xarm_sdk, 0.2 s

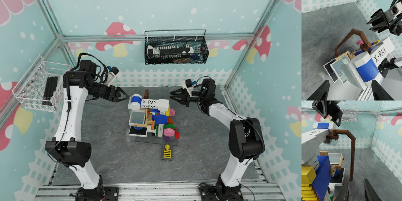R 421 -75 276, 13 99 -6, 99 -13 4, 25. L 355 176 347, 26 -72 -64, -60 -64 47, 71. Camera -121 48 892, 63 -1 -77, -1 -100 0
right.set_servo_cartesian([420.8, -75.4, 275.7, 146.6, -86.2, 115.8])
right.set_gripper_position(223)
left.set_servo_cartesian([354.9, 176.4, 347.1, 143.6, -37.1, -19.1])
left.set_gripper_position(639)

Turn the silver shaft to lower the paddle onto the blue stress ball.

right.set_servo_cartesian([413.7, -98.5, 262.0, 184.6, -86.0, 78.8])
right.set_gripper_position(216)
left.set_servo_cartesian([338.8, 165.7, 366.5, 156.1, -39.1, -25.7])
left.set_gripper_position(644)
